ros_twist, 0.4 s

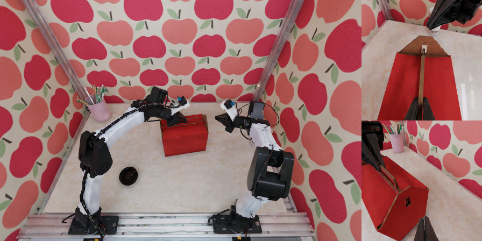R 420 -255 217, 54 76 -36, 82 -57 1, 0. L 409 -93 217, 13 -82 -56, -98 -18 5, 6. Camera -139 -82 861, 65 1 -76, -1 -100 -2

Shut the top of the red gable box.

right_twist: {linear: {x: 0.000, y: 0.000, z: 0.000}, angular: {x: 0.00, y: 0.00, z: 0.00}}
right_gripper: {position: 0.000}
left_twist: {linear: {x: 0.006, y: -0.003, z: 0.018}, angular: {x: -0.03, y: -0.06, z: 0.00}}
left_gripper: {position: 0.000}
